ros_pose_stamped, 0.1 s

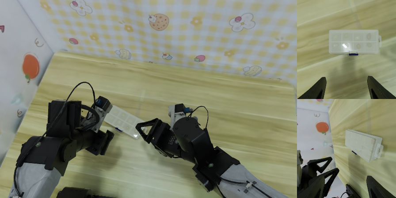R 221 67 117, 35 81 -48, -16 -45 -88, 69. L 215 202 105, 42 -18 -89, -38 -92 0, 69. Camera 61 10 723, 40 9 -91, 11 -99 -5
right_pose: {position: {x: 0.2214, y: 0.0669, z: 0.1166}, orientation: {x: -0.845, y: 0.159, z: -0.112, w: 0.498}}
right_gripper: {position: 0.0692}
left_pose: {position: {x: 0.2148, y: 0.2023, z: 0.1051}, orientation: {x: 0.953, y: -0.189, z: 0.232, w: 0.047}}
left_gripper: {position: 0.0690}

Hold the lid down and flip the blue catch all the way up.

finished: true
